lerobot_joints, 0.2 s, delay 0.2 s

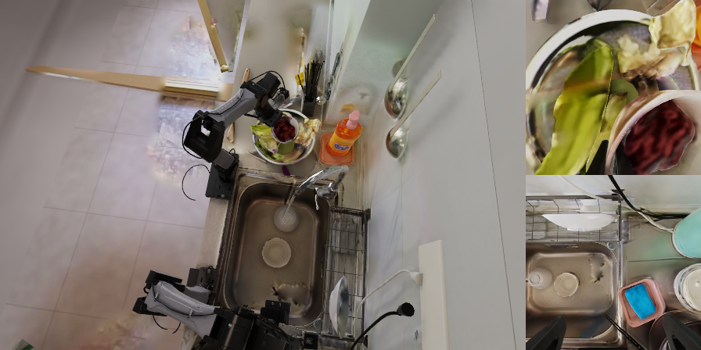R joints -12 76 99 -85 -5 -11, 273 -273 527, 47 0 -88, 0 -100 0, 92. L joints 61 74 54 -55 20 1, 170 432 334, 40 5 -92, 78 -54 31, 8. Camera 203 -189 1428, -5 35 -94, 99 14 0
{"right_j1.pos": -12.4, "right_j2.pos": 76.2, "right_j3.pos": 99.5, "right_j4.pos": -85.0, "right_j5.pos": -5.0, "right_j6.pos": -11.1, "right_grip.pos": 100, "left_j1.pos": 61.1, "left_j2.pos": 73.8, "left_j3.pos": 54.1, "left_j4.pos": -54.9, "left_j5.pos": 19.9, "left_j6.pos": 0.9, "left_grip.pos": 8}

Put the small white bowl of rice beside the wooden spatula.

{"right_j1.pos": -12.4, "right_j2.pos": 76.2, "right_j3.pos": 99.5, "right_j4.pos": -85.0, "right_j5.pos": -5.0, "right_j6.pos": -11.1, "right_grip.pos": 100, "left_j1.pos": 61.3, "left_j2.pos": 72.9, "left_j3.pos": 58.6, "left_j4.pos": -59.1, "left_j5.pos": 19.3, "left_j6.pos": 0.7, "left_grip.pos": 0}
